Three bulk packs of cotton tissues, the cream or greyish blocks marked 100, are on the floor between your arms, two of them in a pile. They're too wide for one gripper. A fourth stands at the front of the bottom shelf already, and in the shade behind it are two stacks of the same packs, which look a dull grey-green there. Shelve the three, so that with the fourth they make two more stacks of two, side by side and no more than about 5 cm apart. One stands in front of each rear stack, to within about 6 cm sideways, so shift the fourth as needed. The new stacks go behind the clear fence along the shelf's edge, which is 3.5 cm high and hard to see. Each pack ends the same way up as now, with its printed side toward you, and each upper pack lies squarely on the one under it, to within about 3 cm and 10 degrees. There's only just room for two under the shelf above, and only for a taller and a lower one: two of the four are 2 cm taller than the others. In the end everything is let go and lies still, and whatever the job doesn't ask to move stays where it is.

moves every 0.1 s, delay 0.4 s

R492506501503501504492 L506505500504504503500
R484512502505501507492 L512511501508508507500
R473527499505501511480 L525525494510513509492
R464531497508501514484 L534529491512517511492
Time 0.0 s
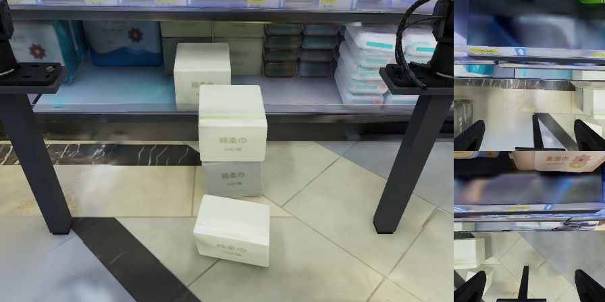C541 R612518477498587549600502501094 L389519475498588547600500504094

R459540494507501517473 L540537487513518511489
R457544495507502519481 L542542487514517511493
R455546497506502520471 L544546487515516511490
R454546498506502520481 L544545488516515510493
R453544499506503521472 L546542491517514508490
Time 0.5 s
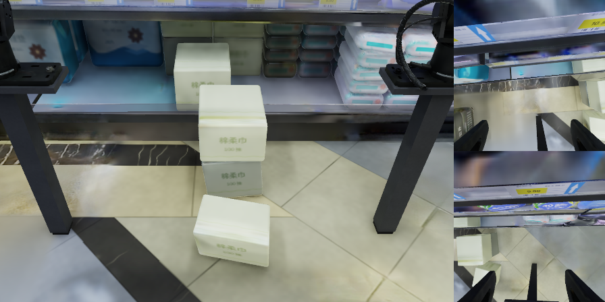C541 R603535473490589545599512499065 L401534468501586550599507486083

R453544500506503521481 L548540493518513506493
R451542503507503523478 L553542495518516505492
R450541506508503524488 L557544498518518504495
R448541510508503525487 L560542504521522502495
R446541514508503526494 L564540510523525500500
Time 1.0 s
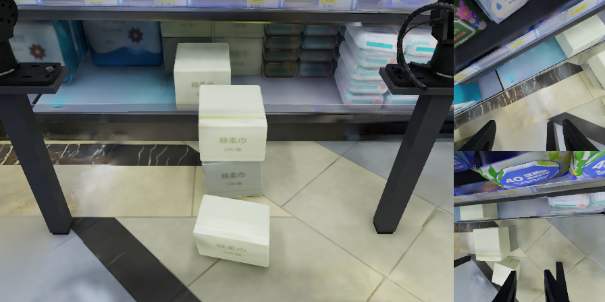C541 R587561465473587540595531497020 L423559457509582556585523453067

R443537519509503528500 L565538515525528498500
R441533522511503530500 L569532519527530495500
R440531520511502531500 L569532519528532495500
R438527520512502533500 L570534517528533495500
R438538513507502531500 L567548512526535499500
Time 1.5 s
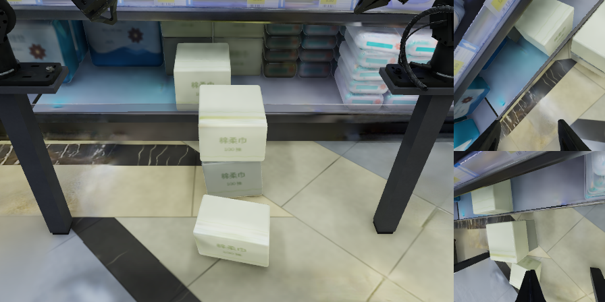C541 R570588460455581538586550494000 L443587451521577560558540429060

R438554502500502529500 L562565506523537505500
R443566493494503522500 L555572500517534509500
R447572488490505517500 L556569499512530508500
R449549498493505512500 L560536503507520500500
R452519511498507508500 L557509505502510496500
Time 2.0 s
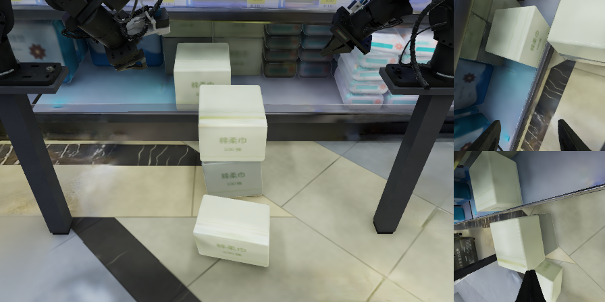C541 R556612459442575534576564487000 L455613452530573561525556421060

R456487524505505509500 L547492506501504494500
R465482519505503507500 L534491504500502497500
R479484514503502505500 L519492501
R488489509502502502500 L512494500
R494494507 L506496499
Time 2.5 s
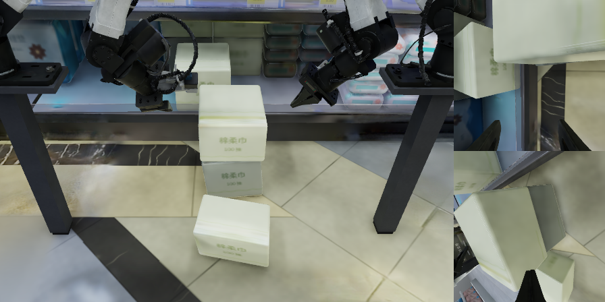C541 R540636452437575521571566476000 L473633453538572558501563422060

R496495506 L506496498
R495494506 L507495499
R494493506 L508495499
R494494506 L506496500
R496496504 L503498500
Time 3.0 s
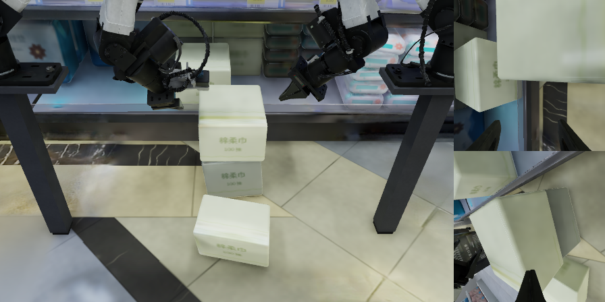C541 R536634453435573523569568476000 L476632453538572558500562422060

R499499502
hold
hold
hold
hold
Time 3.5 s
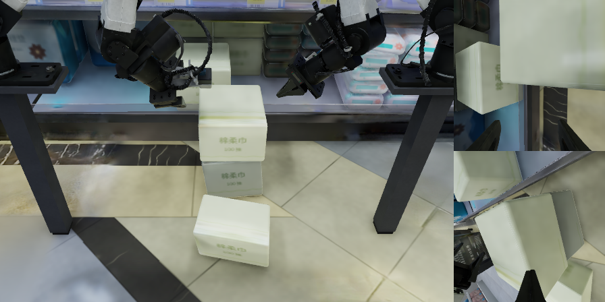C541 R535632455435572524568569477000 L478631453539572558501562422060

R498509501501500501500 L503510499499500498500
R497518502502501502500 L506520497499500496500
R497534500 L504536497499499497500
R500546496500501500500 L499549495498499500500
R499546495499501499500 L498549495
R495540497 L502543497499499501500
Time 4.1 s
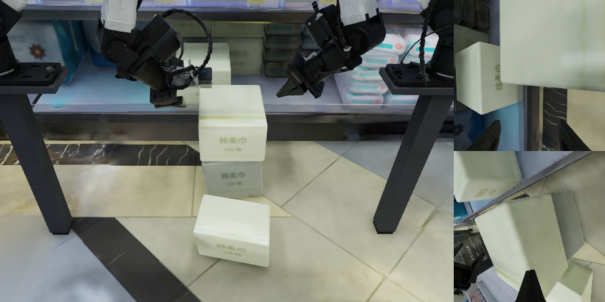C541 R533633456434571526567570477000 L479631454540571558502562422060

R487526497501499502500 L512529497500500498500
R484517495501498503500 L519519496500501497500
R474498497503496508500 L533501495500504491500
R467487500504495512500 L542490495500506486500
R457471504507492517500 L558471498502507478500
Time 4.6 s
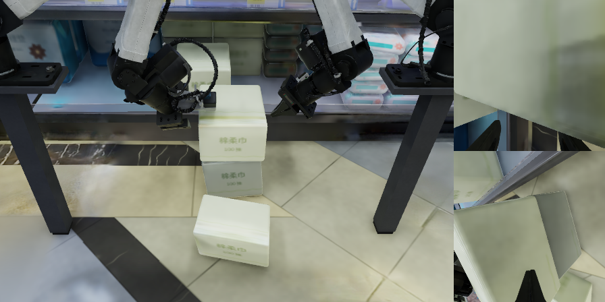C541 R531649456435572525568569476000 L482648453539573556502560420060

R443455507510490524500 L578452499504509470500
R438441509511489527500 L584437501505510467500
R433427512513488530500 L591422503506511463500
R435419512512488531500 L588414504506511463500
R437411512512489532500 L585407506507511463500
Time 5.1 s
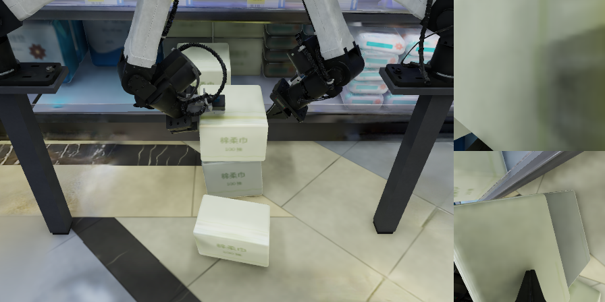C541 R527649456434571526567570478000 L486648453541572556503561421060

R439406513513489534500 L582404507508510461500
R439405514514489535500 L580404509508510461500
R438413514515488535500 L580412509508510460500
R438420514515488535500 L580419509508510461500
R439424513515488534500 L581423508508510460500
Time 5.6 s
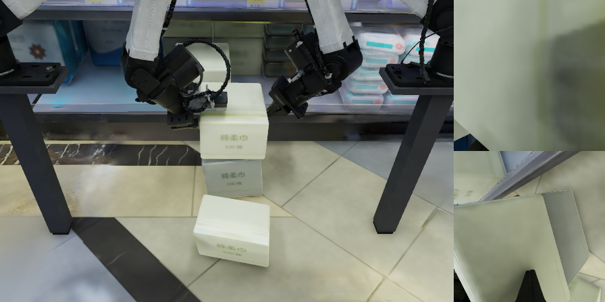C541 R527645456437573526569568475000 L486644453538574556501560420060

R439425513515488534500 L581424508508510460500
R439425513515488534500 L581424508508510460500
R439425513515488534500 L581424508508510461500
R439425513515488534500 L581424508508510460500
R439425513515488534500 L581424508508510460500
R437420513514491533500 L581413509509513458500
R435415513514494532500 L580403509510516456500
R431405515514498533500 L574393512511518456500
R429399517515501533500 L570387515512520456500
R422388521515502535500 L562383518513520458500
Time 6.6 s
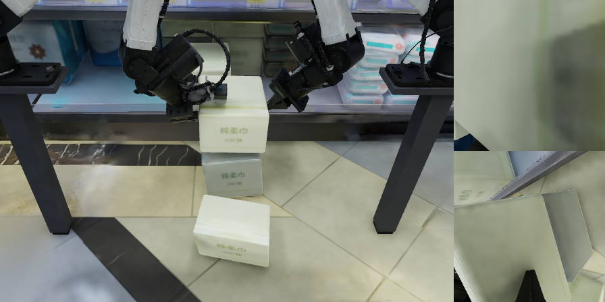C541 R527642456437573526568569474000 L486641453538574555502559420060

R416380523515503536500 L555381521514521460500
R411374523515501538500 L547383522515520463500
R407371522515500539500 L541389522514520466500
R406377519514497539500 L540398520514518469500
R407380516513494539500 L539406519514517470500
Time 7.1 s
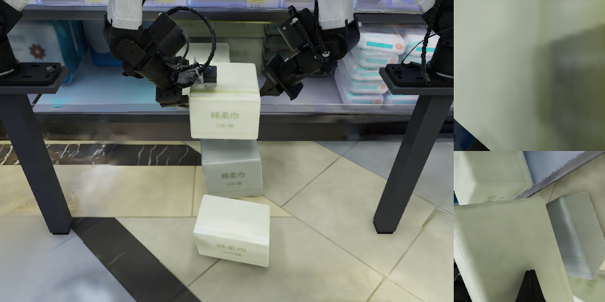C541 R520629459439570536564571470000 L479629457542574553500558418060

R411384512513491539500 L544412517515517470500
R413385508514489540500 L546416517515516469500
R420394504514488539500 L554424513515517469500
R425400500513487538500 L559430509515517469500
R429405497513486537500 L564434507515518469500
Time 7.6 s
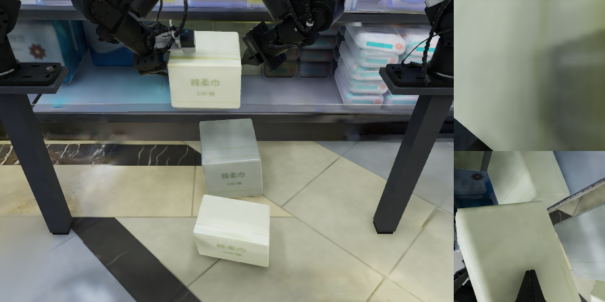C541 R510613466439565546557576468000 L468614464542573554501559420060

R430405496513486537500 L564434507514518469500
R430405497513486537500 L564434507514518469500
R430405497513486537500 L564434507514518469500
R430405497513486537500 L564434507515518469500
R430404497514486537500 L564434507515517469500
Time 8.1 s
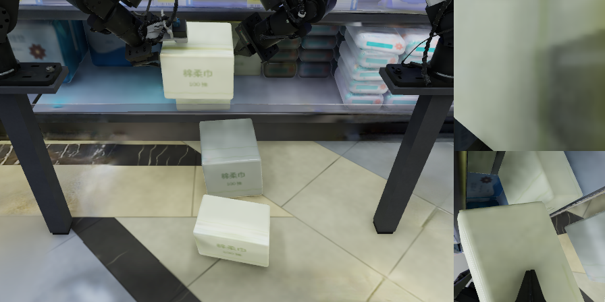C541 R507610468439563548555577468000 L465611465542572555502560420060

R430404498514486537500 L564434508515517469500
R429406502512488540500 L570428518518518466500
R429409506511490544500 L577423528522519464500
R431423515507493544500 L575435534521520466500
R434437523505496543500 L573448538519519469500
R434440530504498544500 L571454542518519471500
R434438533504499544500 L569455543517519472500
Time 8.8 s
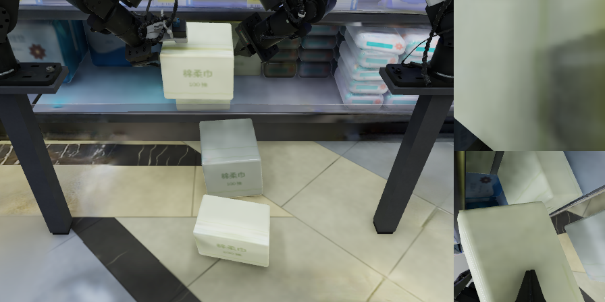C541 R507610468439563548554577466000 L465611466542572554501559420060

R435434535504499544500 L567453544516519474500
R435435536503499543500 L566456544514520475500
R436439534502499541500 L566456543513521477500
R437443531501498539500 L566458543512521478500
R440449526501497535500 L564461538511521479500
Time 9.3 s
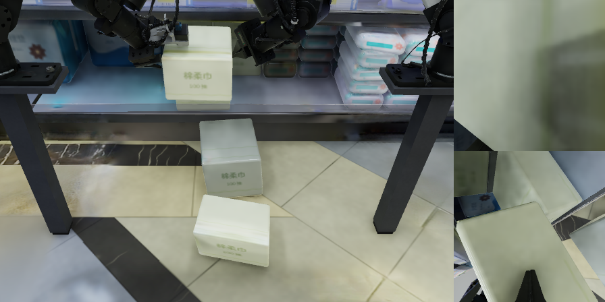C541 R507616479442562553539578452000 L465617477541573555501559420060

R442456521501495531500 L561465534510521480500
R446465512502493526500 L556471525509519481500
R451474506502491522500 L551478518508518483500
R455480498502489519500 L547482510507517485500
R459486493502488516500 L543486504506516486500
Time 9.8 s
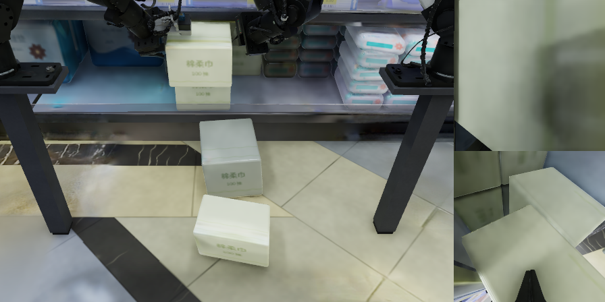C541 R507615495447557562516579441000 L465617492539573556503560420060

R459485490502487515500 L544486503506516486500
R459485490503487515500 L544485503506516486500
R459485490503486514500 L544485503506516486500
R459485490503486514500 L544485503506516486500
R459485490503486514500 L544485503506516486500
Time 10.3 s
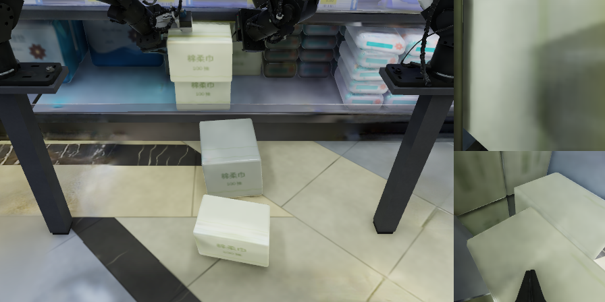C541 R506616499448556564510579439000 L465617495539573557504560420060

R459485490503486514500 L544485503506516486500
R459485490503486514500 L544485503506516486500
R459485490503486514500 L544485503506516486500
R466483490503488513500 L536484502506514488500
R473482490503489512500 L530483501506512489500
R487489490502492509500 L515489498505509493500
R501496489502495505500 L501495495504505496500
R507497481504496501500 L494497487506501497500
R512497475506497496500 L487499480508496499500
R510496463510495491500 L489502465511494498500
R508494456514494488500 L493501456514491496500
R504497447516492485500 L497506444515492496500
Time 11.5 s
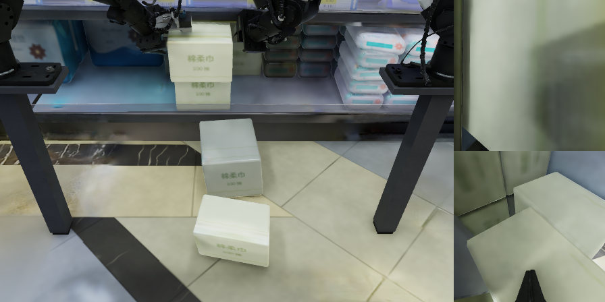C541 R508617496448556564510578439000 L464617494540572557504561421060

R502500443516491483500 L497513437513492498500
R492502454514491484500 L503516448511494500500
R484503467511492486500 L511512464510495500500
R484508494507496490500 L517504496508495499500
R486516512504498491500 L518501516505496500500
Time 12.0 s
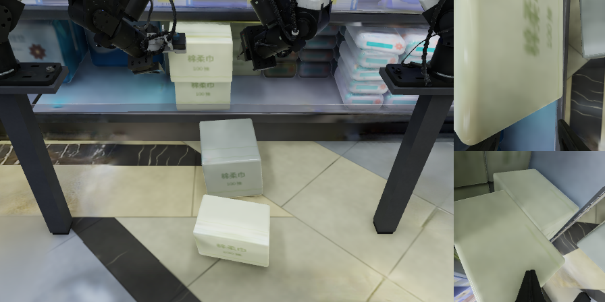C541 R510620473450561562531579447000 L463624469539569561501566425060

R494517530502500492500 L511500534504497501500
R503523538500500492500 L500501541502498503500
R512526542499500491500 L493501545502499504500
R511526541498498492500 L494501544501501503500
R509523536499498493500 L496499540502501502500
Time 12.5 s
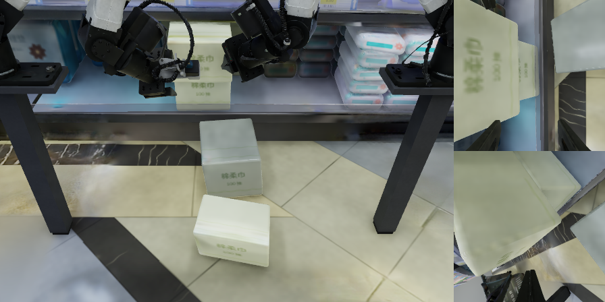C541 R499617468447557563539582458000 L474626462542564565501571430060

R507521530499498495500 L496499535502501502500
R507519514499497496500 L496498519502502501500
R508518502499497497500 L495497506502501500500
R513525489500497499500 L493496489501502499500
R518531481500496501500 L491495477500502498500
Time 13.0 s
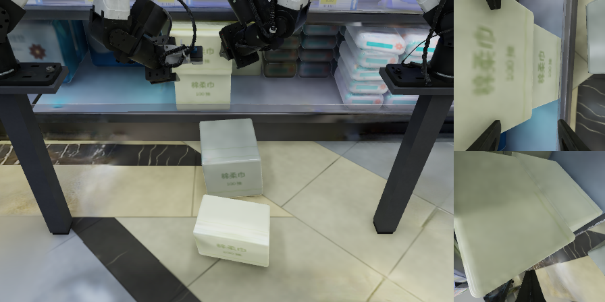C541 R500618485451558565539582457000 L472626479538563568505572431060

R529549480500495501500 L485495469498503497500
R535562484499495501500 L484495467497503496500
R531567501499494501500 L480496473496502496500
R526563518500495501500 L476497478495501496500
R516556535499495501500 L477499482495500497500
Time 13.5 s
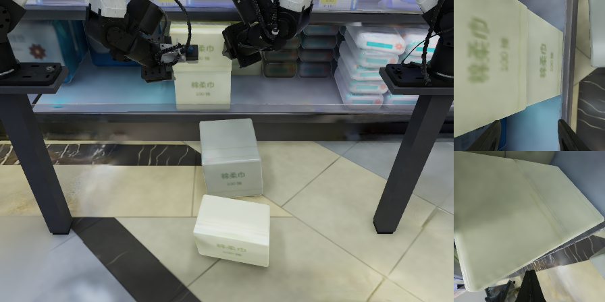C541 R504622484450557565538582457000 L467627475538566565502570428060

R506550543499494500500 L478500485496500497500
R498543544499494500500 L477502486496500498500
R498545540498494499500 L476504485496500499500
R494544526496494498500 L478506485496500501500
R489542515496493497500 L480508485496501502500
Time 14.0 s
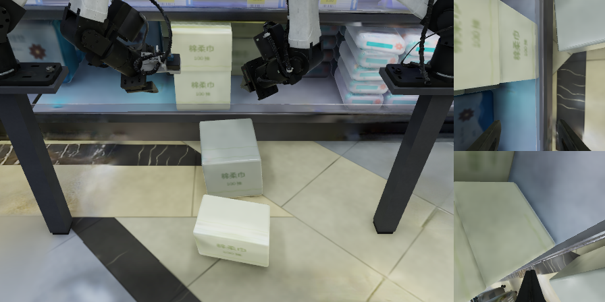C541 R513646492450560563538580454000 L458628464539571558500563423060

R479534500496494497500 L486506490497501502500
R470528490497495498500 L488506492
R464524486497495498500 L489505494
R455520482498495500500 L489505494
R454519480498494501500 L489506494
